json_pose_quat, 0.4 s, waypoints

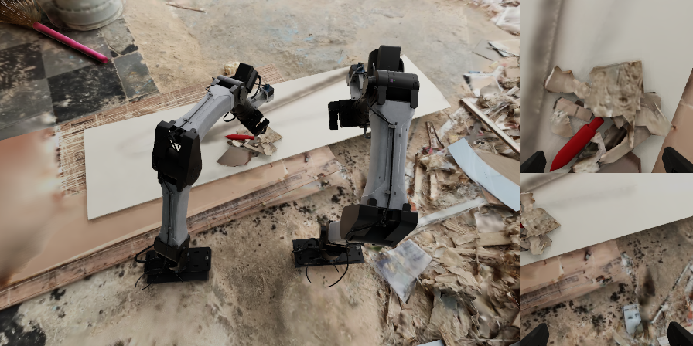R 274 -277 299, 43 0 -90, 0 -100 -1, 95. L 428 -26 117, 24 -28 -93, -79 -62 -2, 95. Camera -180 -20 891, 47 -2 -88, -6 -100 -1
{"right": {"position": [0.274, -0.277, 0.299], "rotation": [0.003, -0.975, 0.001, -0.221], "gripper": 0.095}, "left": {"position": [0.428, -0.026, 0.117], "rotation": [0.074, 0.882, -0.432, 0.173], "gripper": 0.095}}

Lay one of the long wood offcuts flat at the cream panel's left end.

{"left": {"position": [0.443, -0.061, 0.100], "rotation": [0.097, 0.854, -0.480, 0.176]}}
